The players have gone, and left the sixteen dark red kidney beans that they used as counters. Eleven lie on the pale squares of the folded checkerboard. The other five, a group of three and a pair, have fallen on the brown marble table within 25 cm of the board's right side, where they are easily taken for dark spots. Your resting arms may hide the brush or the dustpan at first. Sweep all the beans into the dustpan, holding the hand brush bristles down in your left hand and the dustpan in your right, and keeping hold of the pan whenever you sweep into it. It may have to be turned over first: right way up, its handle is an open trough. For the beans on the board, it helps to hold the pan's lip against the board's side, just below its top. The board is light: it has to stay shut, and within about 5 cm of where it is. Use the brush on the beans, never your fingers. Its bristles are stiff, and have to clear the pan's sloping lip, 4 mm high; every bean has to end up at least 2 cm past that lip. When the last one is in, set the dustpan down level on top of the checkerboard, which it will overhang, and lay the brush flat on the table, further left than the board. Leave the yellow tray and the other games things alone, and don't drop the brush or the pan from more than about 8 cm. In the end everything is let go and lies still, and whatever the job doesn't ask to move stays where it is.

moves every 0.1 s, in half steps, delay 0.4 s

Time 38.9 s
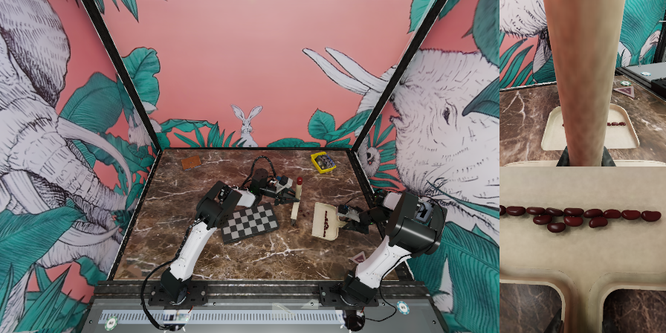C550 R606717345452587512528503596025 L554690362595501470470500405020

R504502499 L499496498
R504502499 L499494498
R504502499 L500496500
R504502499 L500496500
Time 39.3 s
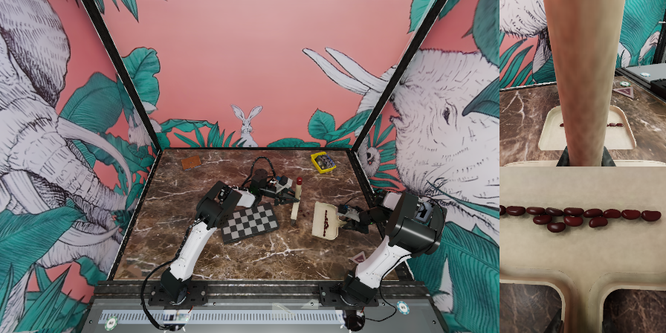C550 R606717345453587512528502596025 L554690362595501470470499405020

R504500499 L500496500
L500496500
L500496500
L500496500
L501496502
L500496500
L500496500
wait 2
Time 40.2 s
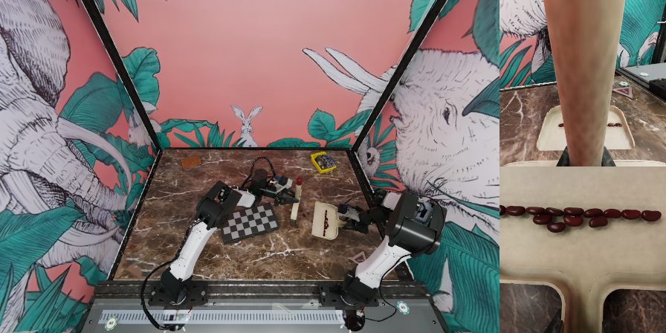C550 R606717345453587512529502596025 L554690362595501469469499405020

hold
L500504500499500503490
L502514499497500503490
L501536496492500507490
L500556494489500510490
L501572496485500511490
L501586496484498514490
L518586492484496514490
L536586488480494517490
L553586481478496518490
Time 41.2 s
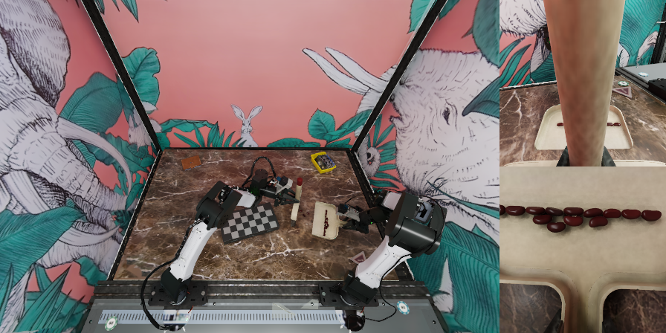C550 R606717345453588512529502596025 L554690361595501469469498405020

L561586476479496520490
L558588477481496519490
L551590481481496519490
L544586486483494518490
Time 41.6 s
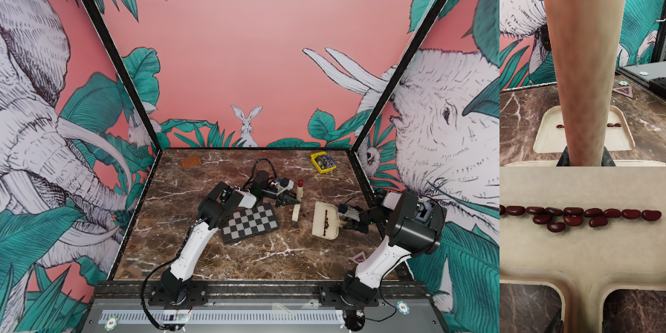C550 R607717345453588512529502596025 L557691360595501468468500405020

L541582489485494518490
L541582489485494520490
L542582488486494521490
L542586486486494528490
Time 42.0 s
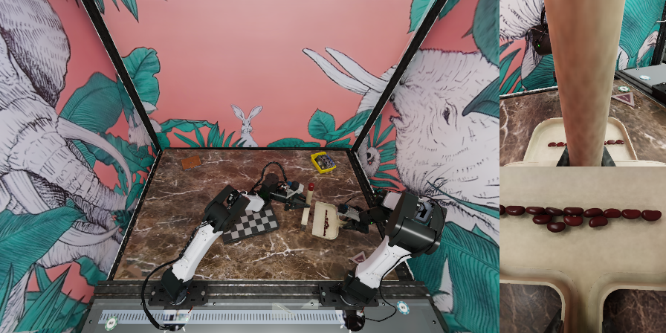C550 R607717345453588512529502596025 L566691356594500467467500406020

L540594487488494533490
L539590489489494535490
L539588485487494538490
L544586479488494533490
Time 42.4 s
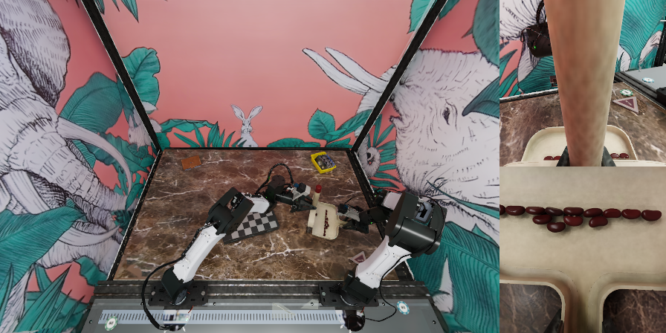C550 R607717345453588512529502596025 L572691354594501467467500406020

L543588477487496532490
R495500497 L539588477488496527490
R495500497 L532586481489498523490
R495500497 L520588491488496521490
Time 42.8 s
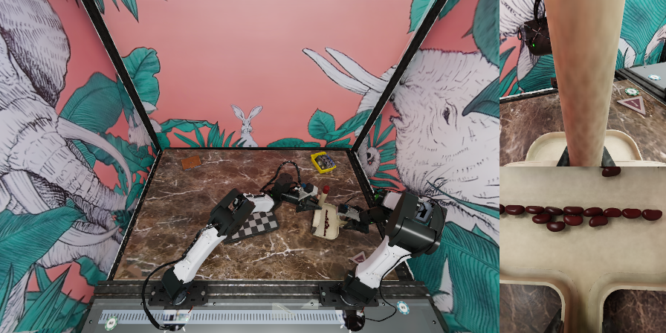C550 R607717345454588512529502596025 L578690353595507468468501405020

R495500497 L518588496488496521490
R496500499 L517588494489496518490
R496500499 L513588494489496518490
R495500497 L511584494489496518490
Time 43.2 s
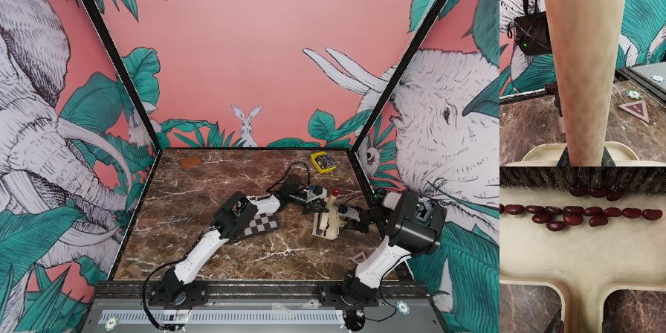C550 R607717345454588512529502596025 L584690350594510468468500405020

L511584494489496518490
L509584495489498518490
L507582496489498516490
L505582496489498516490
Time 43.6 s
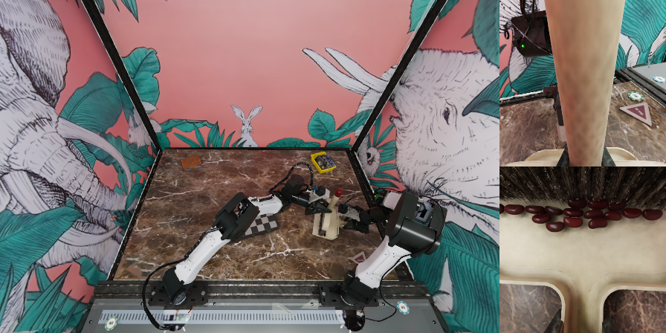C550 R607717345454588512529502596025 L586690350594510468468500405020

L503582497489496518490
L500500500500500500490
hold
hold
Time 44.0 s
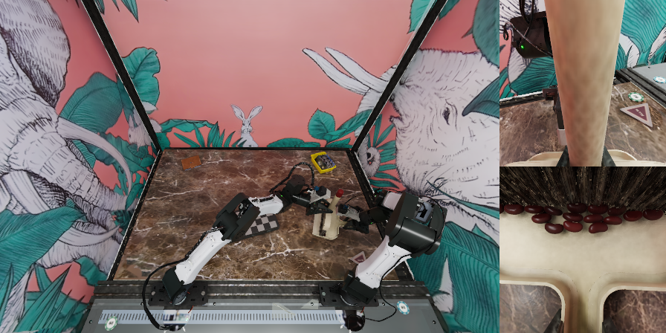C550 R607717345454588512529502596025 L587690349594511468468500405020

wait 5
L497496499499500503490
R497498499 L496490499497500505490
R493492492499496504490 L487470500496502506490
R490488489499496509490 L479448501494502508490
R492468488499498515490 L447434505491498518490
R496450493502500518490 L420422512491494524490
R477438514509498514490 L360428504489484544490
R459432535515498508490 L312440505490474558490
R422430545518492504490 L277452494487468570490
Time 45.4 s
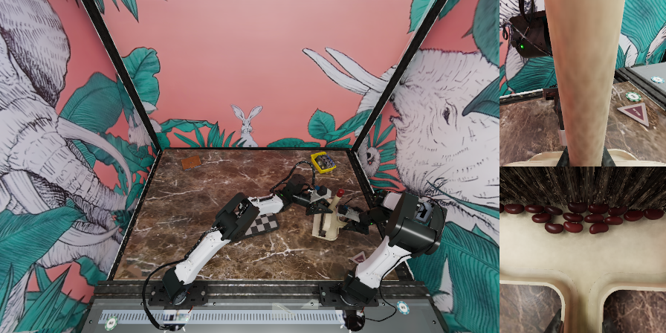C550 R606717343453588509528505596025 L586689349594513467467497406020

R396432549516490505490 L269460483488468573490
R380440546515490508490 L271480477488470573490
R377446543511490509490 L269502471487470576490
R373452542512490511490 L270520473487470576490
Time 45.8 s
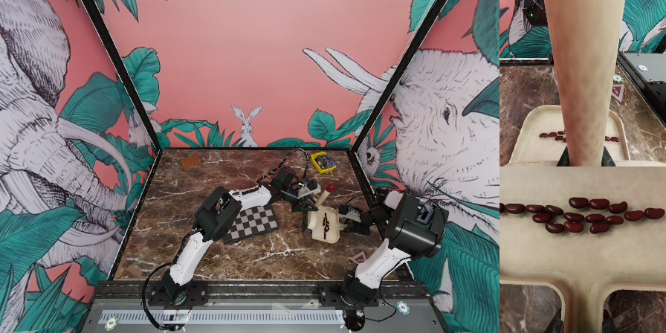C550 R602711340450586503524510596025 L565682348590533473479481404020

R371454545512490511490 L270526475487470576490
R370454551515490512490 L276532477488472573490
R366452561519490513490 L278538478490472571490
R361456565521488514490 L283548481490472571490
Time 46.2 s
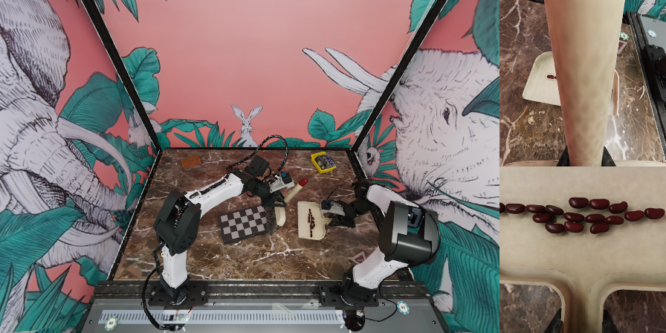C550 R583704342452588498511508599025 L532676348578562487504474403020

R359462563520488515490 L286554484492472570490
R356472560516486516490 L290562489493472570490
R353480559513486515490 L293568491495470567490
R351484558514484516490 L295576492495470567490
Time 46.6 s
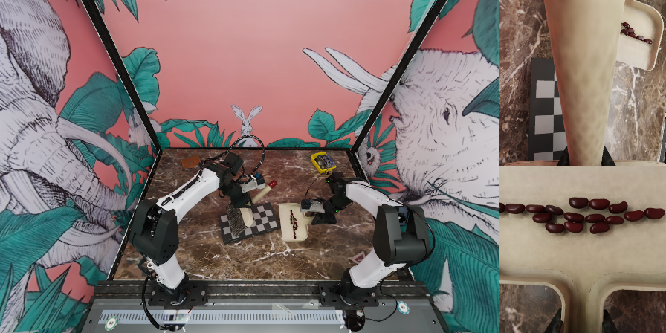C550 R564701342454588490498510599025 L499680348554584496531476408020

R350486556514482516490 L299580497494470565490
R351492558514482518490 L315584500496472558490
R351496558517482520490 L329590499495472554490
R381510554517488520490 L382594493491480537490
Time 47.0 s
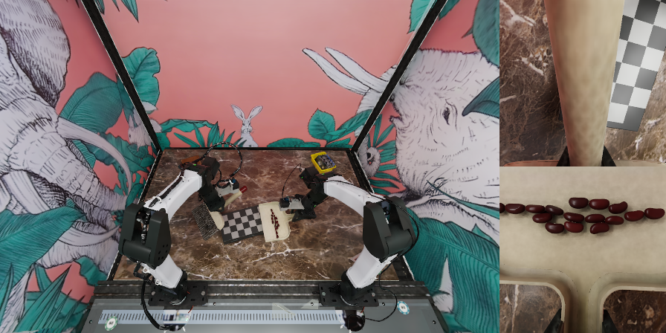C550 R543699345455588485484509598025 L468691349524597500553487416020

R408520552518492522490 L429588488490488522490
R442522547515498520490 L467566488492496509490
R456520546514502518490 L485550486493498504490
R465512541513502519490 L491536484492500503490
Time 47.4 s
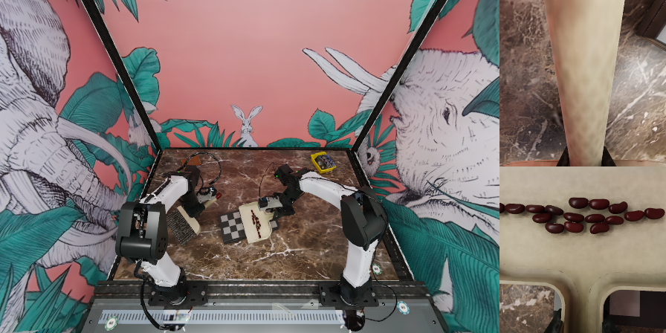C550 R524702347457588479471509595025 L440705349497600498568501427020

R470512535512502517490 L491530480491498503490
R472510530509502516490 L492522475489498504490
R475510527506502513490 L491516473488498502490
R477508525506502513490 L491512473488498502490
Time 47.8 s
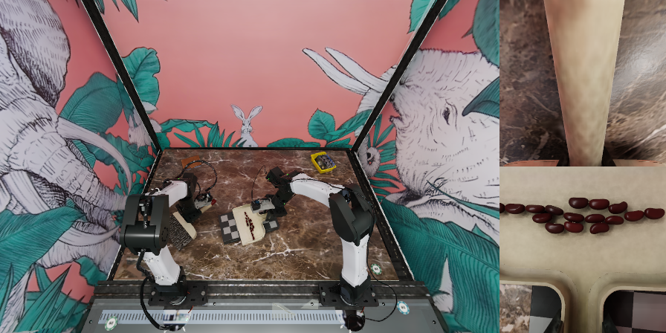C550 R518707348457588479468507595025 L436715348493600496571502429020

R478506524506502511490 L491510473489498504490
R478506524506502511490 L492508475489498504490
R478506524506502511490 L492508475489498504490
R478506524506502511490 L489508474489498504490
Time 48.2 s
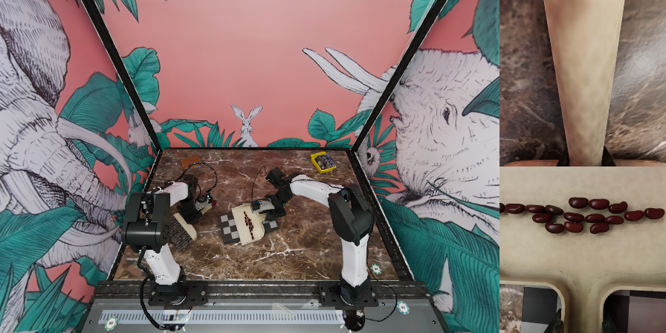C550 R518708349456587480468505595025 L436718348493600495571502429020

R478506524506502511490 L489508474488498502490
R482504523505502509490 L492506475490498501490
R487500519504502507490 L494504481492498501490
R490498516504502505490 L495500485494500502490
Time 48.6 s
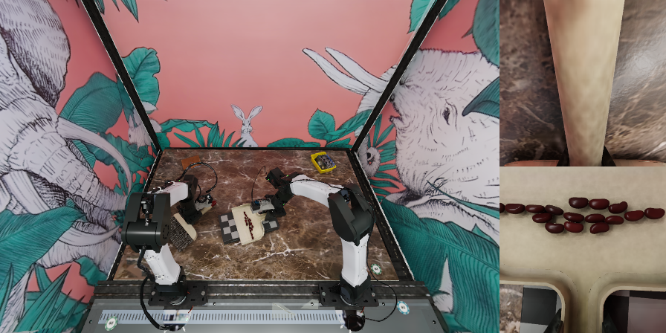C550 R518708349455587480468505595025 L436718348493600495571501429020

R490498514504502505490 L497500491
R489498512504500505490 L498500494
R492498509
R496498506
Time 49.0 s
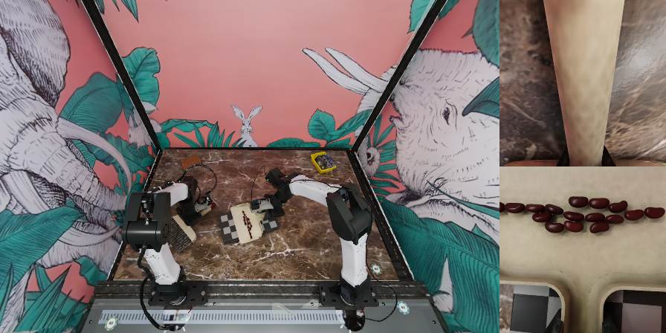C550 R516709350453586481468504595025 L435719346493599492571500430020

hold
hold
hold
hold
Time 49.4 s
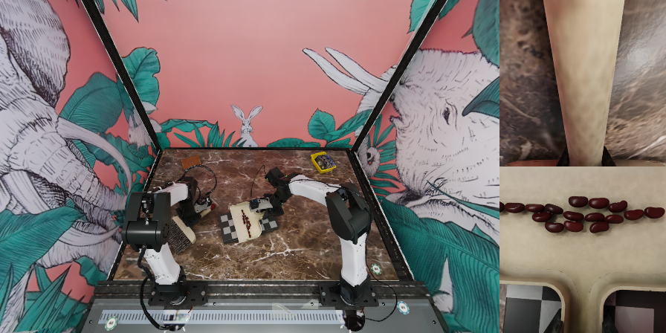C550 R515709351452586482469503595025 L435719345492599491571499430020

R500498500500500500532 L501498502500500500537
R500498500500500500532 L501498502500500500537
R501498497499500498526 L499498498500500500528
R506500494 L501498497497500499500
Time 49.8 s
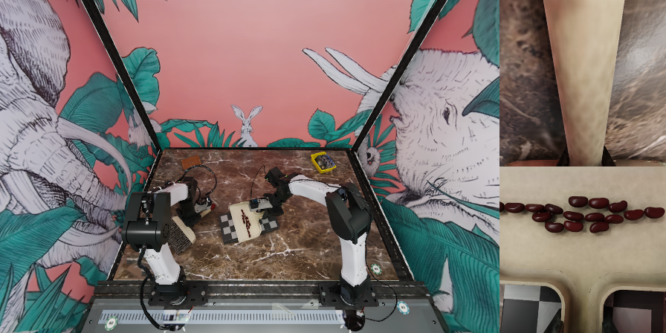C550 R515709352451586482469502595025 L435719344492599491571499429020

R511490488494500496500 L503488489496500499500
R518480484492500494500 L504478482491498499500
R524452477489498491500 L505444477487498500500
R530426475489498491500 L508412479487498500500
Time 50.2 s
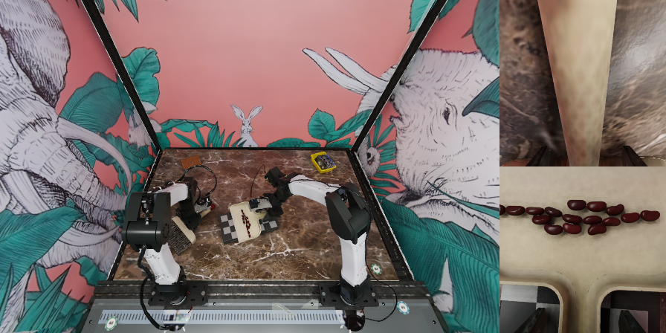C550 R514709352451585483469501595055 L434719344492599490571499429056

R532394481492498494500 L509378495
R535372484494498496500 L509362501500498500500
R531362492500498500500 L508374510506498498500
R526362496505498503500 L509392514508498499500
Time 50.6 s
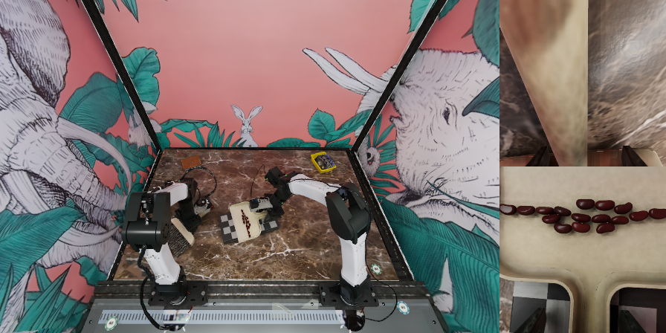C550 R515707351453586479469506595055 L434716341492598483571494430056

R520400491 L509432508506498500500
R517432488503498501500 L508462506506498498500
R513456487 L508480506506498498500
R510462492503500503500 L508482512510498499500
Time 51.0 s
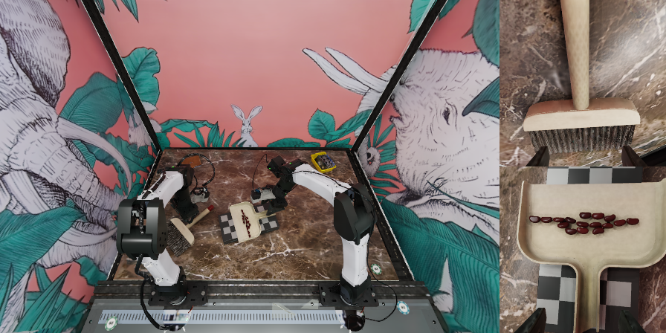C550 R517692353453586479469507595055 L434698344492599486571496430056

R506458500508500504500 L508482518512498498500
R506462500508500504500 L508482518512498498500
R506462498508500504500 L508484518512498498500
R507466496506500504500 L508484518512498498500
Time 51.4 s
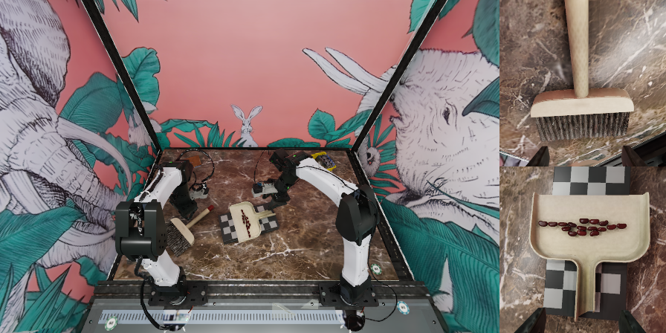C550 R518685353453586480469506595055 L435694344492599486571496430056

R509466495506500504500 L508482518512498498500
R509466495506500504500 L508484518512498498500
R506466494506498504500 L508484518512498498500
R506470494 L508484516510498499500
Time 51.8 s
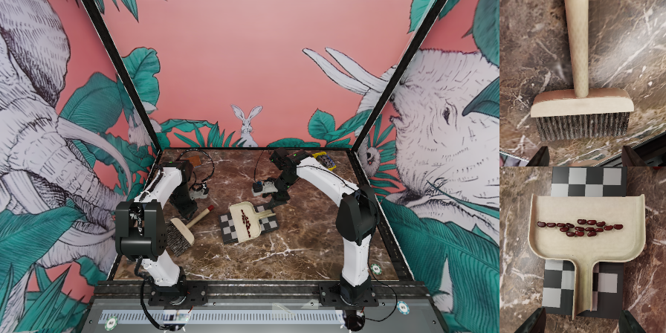C550 R518684354452586480469505595055 L435694344492599486571496430056

R504480492 L505486515508500499500
R501490496 L503494509
L501500504
hold
hold
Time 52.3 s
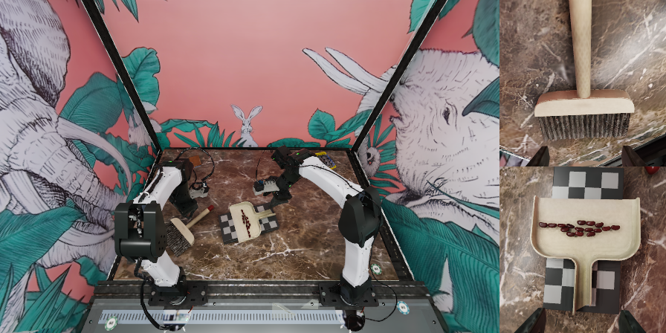C550 R519681354451586483469502595055 L435692345492599489571498430056

hold
hold
hold
hold
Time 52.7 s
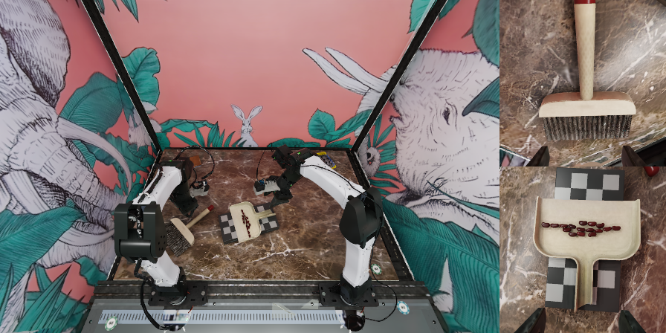C550 R519680353451586483469502595055 L435691346492599490571499430056

hold
hold
hold
hold
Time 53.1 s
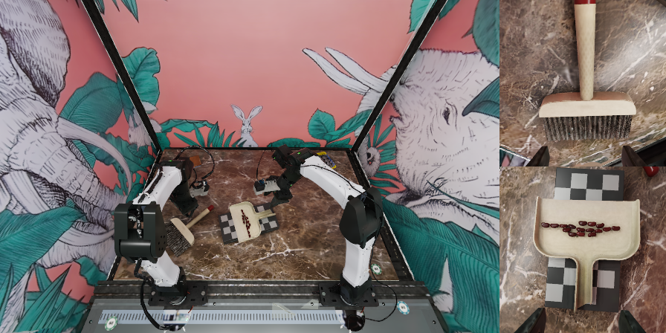C550 R519680353451586483469501595055 L435691346492599490571499430056

hold
hold
hold
hold
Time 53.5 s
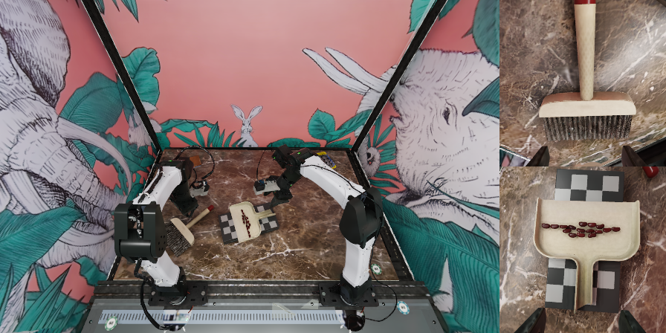C550 R519680353451585482469501595055 L435691346492599490571499430056

done
